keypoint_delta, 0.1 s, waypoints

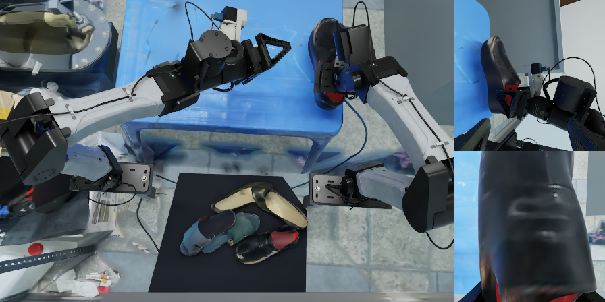R 262 860 352, -1 93 36, 100 3 -6, 71. L 100 717 350, 86 31 40, 37 -92 -9, 83. Camera 1455, 0 98 20, 100 0 0

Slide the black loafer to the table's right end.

R503510498549506491469500495 L498505499503501498496508498
